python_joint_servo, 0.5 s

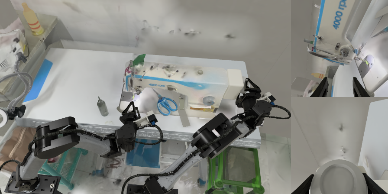R joints -51 138 92 47 -56 93, 484 -628 137, 100 9 2, 1 4 -100, 75. L joints -66 127 66 60 -66 67, 338 -137 108, 100 0 -1, -1 -36 -93, 42. Camera -164 -241 931, 56 6 -83, 10 -99 0
right.servo_j([-0.892, 2.406, 1.611, 0.818, -0.978, 1.629])
right.gripper.move(0.075)
left.servo_j([-1.155, 2.215, 1.146, 1.043, -1.155, 1.177])
left.gripper.move(0.042)

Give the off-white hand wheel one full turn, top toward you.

right.servo_j([-0.890, 2.405, 1.603, 0.826, -0.976, 1.599])
right.gripper.move(0.093)
